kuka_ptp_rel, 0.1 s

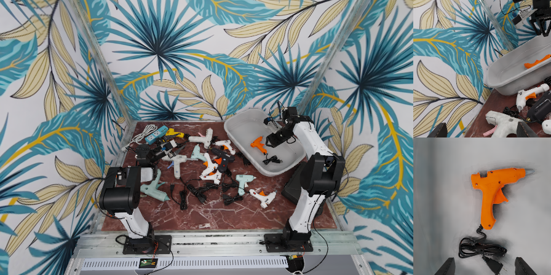R joints -4 113 104 -63 -11 -35, 452 -304 144, 31 17 -94, 53 -85 2, 55. L joints 2 101 40 73 58 24, 406 173 220, 54 -83 10, -66 -50 -56, 60. Camera -112 64 878, 63 -2 -78, -2 -100 1

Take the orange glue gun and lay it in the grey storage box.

R: PTP_REL {A1 -0.02, A2 -0.01, A3 0.05, A4 -0.09, A5 -0.03, A6 0.04}
R: GRIP(55.8)
L: GRIP(60.2)
